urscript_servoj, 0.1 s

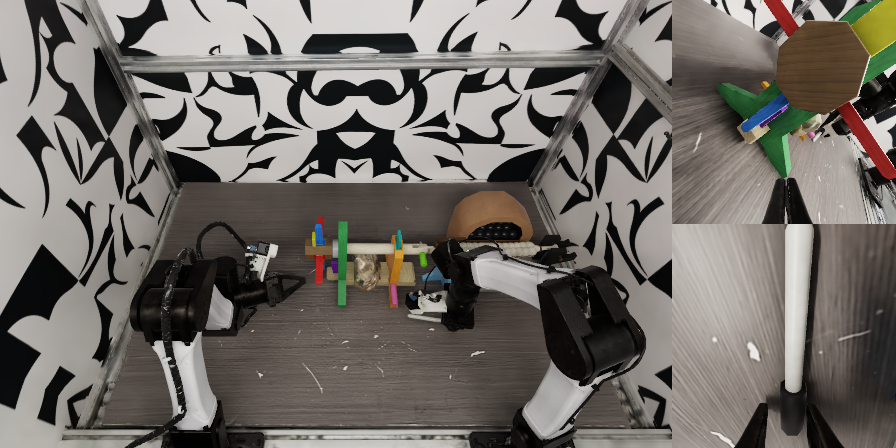R joints 19 102 59 -50 3 -60, 272 -217 19, -2 -7 -100, 98 -19 -1, 26. L joints 1 115 33 64 67 -29, 352 149 75, 36 -92 -15, -60 -35 72, 0. Camera -126 59 882, 63 0 -78, 0 -100 0
servoj([0.3346, 1.7774, 1.0338, -0.8662, 0.0526, -1.0386]) # right
rq_move(181) # right
servoj([0.0192, 2.0133, 0.5740, 1.1207, 1.1631, -0.5032]) # left
rq_move(255) # left

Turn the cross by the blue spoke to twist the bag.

servoj([0.3439, 1.6998, 1.1247, -1.0034, 0.0525, -1.0299]) # right
rq_move(180) # right
